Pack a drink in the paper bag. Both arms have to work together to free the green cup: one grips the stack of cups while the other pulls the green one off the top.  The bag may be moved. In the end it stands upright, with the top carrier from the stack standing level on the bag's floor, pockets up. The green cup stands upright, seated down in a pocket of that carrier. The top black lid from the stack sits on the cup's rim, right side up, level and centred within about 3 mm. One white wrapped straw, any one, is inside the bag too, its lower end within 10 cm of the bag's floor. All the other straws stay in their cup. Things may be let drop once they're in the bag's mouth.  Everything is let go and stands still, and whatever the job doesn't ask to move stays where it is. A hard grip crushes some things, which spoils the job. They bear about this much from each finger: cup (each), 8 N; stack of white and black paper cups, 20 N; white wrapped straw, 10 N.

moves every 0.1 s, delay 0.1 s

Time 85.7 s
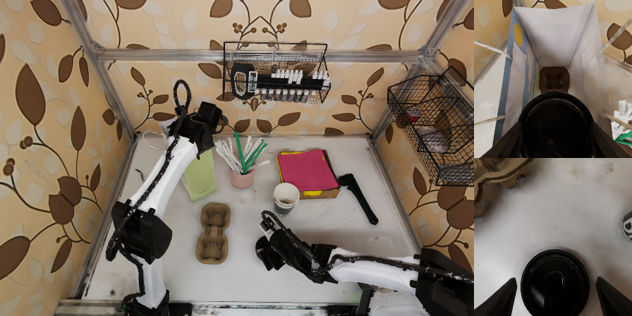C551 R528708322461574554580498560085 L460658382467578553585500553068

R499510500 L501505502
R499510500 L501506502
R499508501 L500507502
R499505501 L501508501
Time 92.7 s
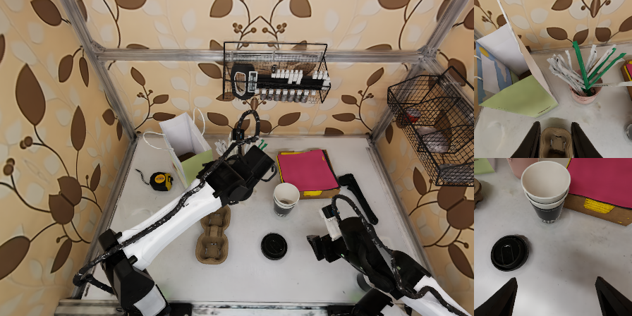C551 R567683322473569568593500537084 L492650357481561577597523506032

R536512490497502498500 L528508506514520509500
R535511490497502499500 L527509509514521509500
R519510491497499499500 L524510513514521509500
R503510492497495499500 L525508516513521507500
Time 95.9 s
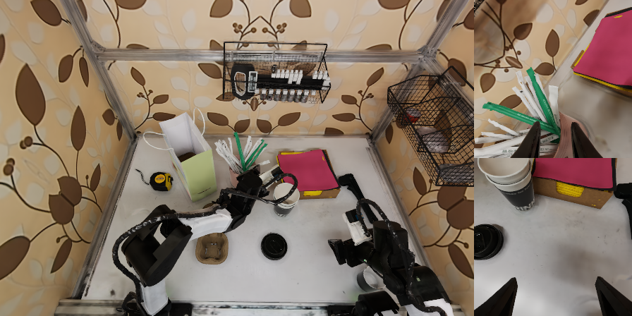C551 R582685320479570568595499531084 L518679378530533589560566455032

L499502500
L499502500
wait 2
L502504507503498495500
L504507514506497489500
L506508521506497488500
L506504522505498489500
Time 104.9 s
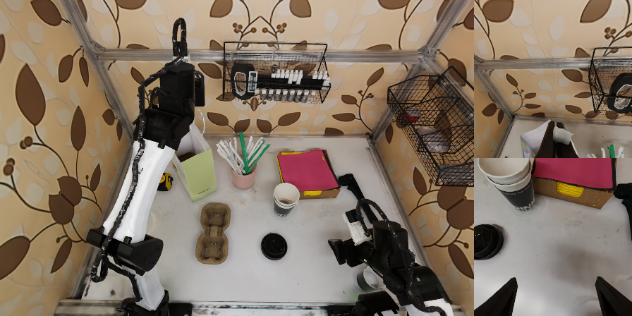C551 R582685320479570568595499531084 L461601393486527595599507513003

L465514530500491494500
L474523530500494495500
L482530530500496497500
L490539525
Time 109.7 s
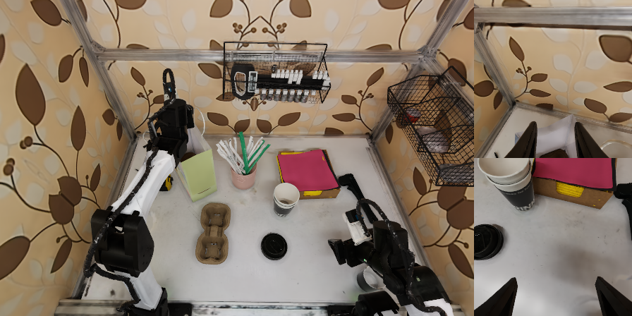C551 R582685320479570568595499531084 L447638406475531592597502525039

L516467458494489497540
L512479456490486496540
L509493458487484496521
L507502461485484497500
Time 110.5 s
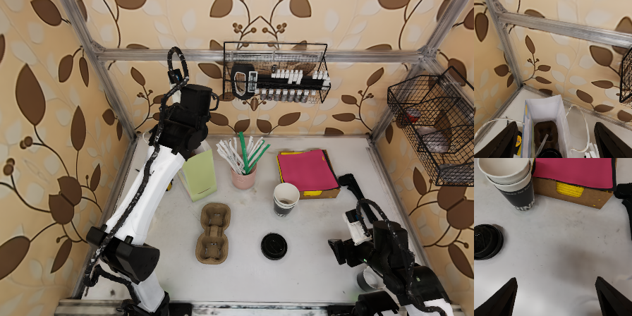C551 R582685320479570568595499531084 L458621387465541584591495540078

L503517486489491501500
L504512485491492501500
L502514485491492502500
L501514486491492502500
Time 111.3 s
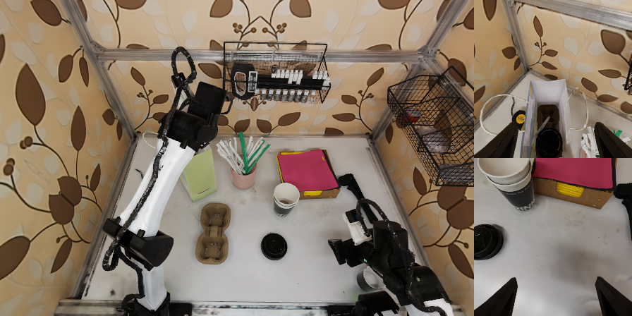C551 R582685320479570568595499531084 L462623381460551577587494549078

L497513494494496505500
L498511496495496505500
L498510497496497505500
L498510497496497505500
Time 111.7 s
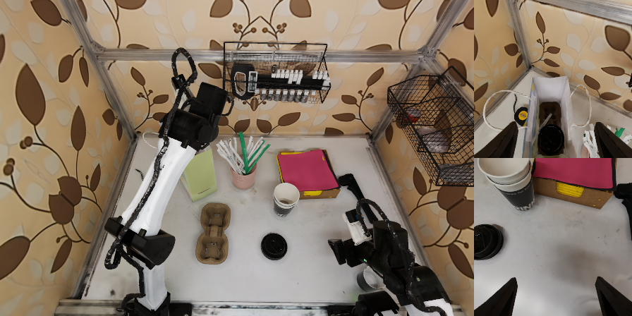C551 R582685320479570568595499531084 L462624380459552575586496550078

L499509497496498504500
L499508498496498503500
L500506499497499502500
hold
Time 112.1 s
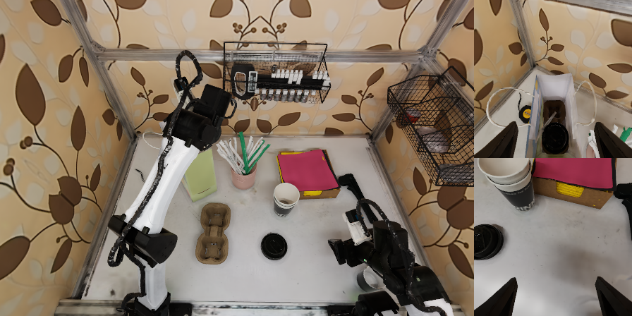C551 R582685320479570568595499531084 L462626380456553572585501552078

L499497498
L499496499
L499496499
L499496499
L499496499
L499496499
L499496499
L499496499
L499496499
L499496499
L499496499
L500497499
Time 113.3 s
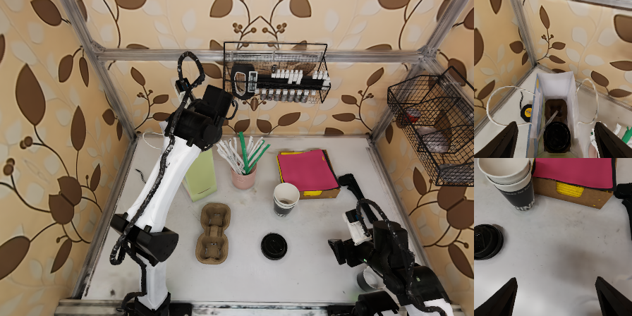C551 R582685320479570568595499531084 L461627379455554571585502552078

hold
hold
hold
hold
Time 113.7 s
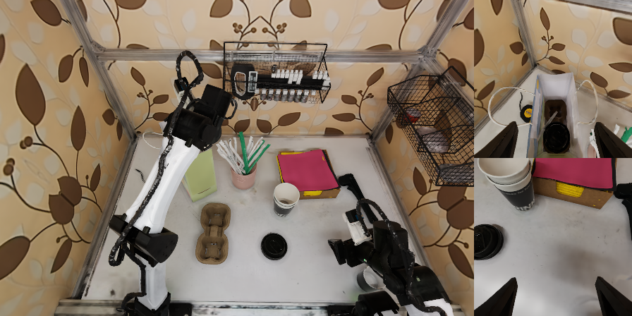C551 R582685320479570568595499531084 L461626379455553572585501552078

hold
hold
hold
hold
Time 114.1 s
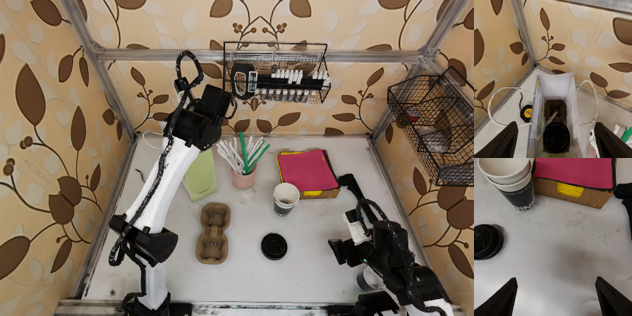C551 R582685320479570568595499531084 L461626379455553572585501552078

done
